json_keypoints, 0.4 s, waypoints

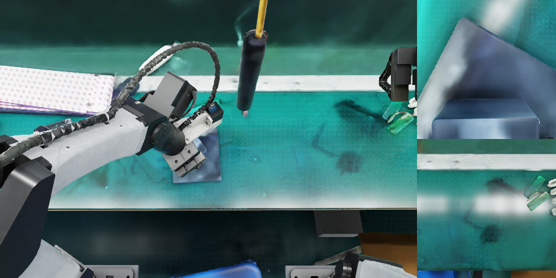R 270 -292 307, 45 0 -89, 1 -100 0, 93. L 277 53 23, 17 -27 -95, -83 -55 1, 79. Camera 3 -2 720, 40 1 -92, 0 -100 -1
{"right": {"points": [215.0, -292.1, 414.4, 268.7, -235.1, 307.3, 270.4, -348.2, 307.6]}, "left": {"points": [257.1, 84.9, 136.7, 235.7, 25.2, 23.3, 318.3, 80.3, 22.2]}}

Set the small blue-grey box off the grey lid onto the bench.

{"left": {"points": [257.6, 84.1, 136.7, 253.5, 35.0, 23.3, 302.8, 67.8, 22.8]}}
